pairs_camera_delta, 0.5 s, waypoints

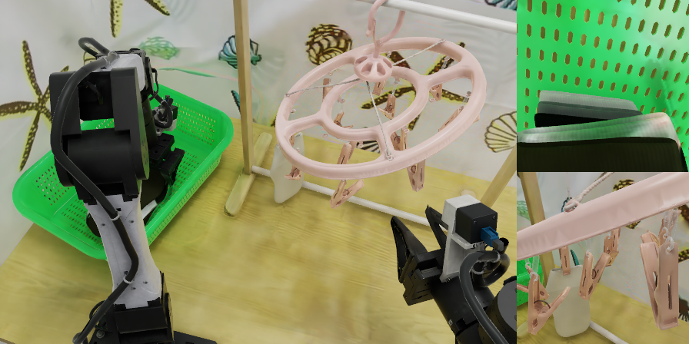R 195 62 602, -27 -72 64, 96 -21 18, 43. L -211 2 931, -1 66 75, 94 26 -22, 92. Camera 780, 1 -63 -77

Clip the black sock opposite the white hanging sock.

R: position x=+55 y=-31 z=+14 rotation rx=+3.1 ry=+11.3 rz=+15.0 grip=+1 | L: position x=+2 y=-1 z=+0 rotation rx=+0.2 ry=+0.3 rz=+0.3
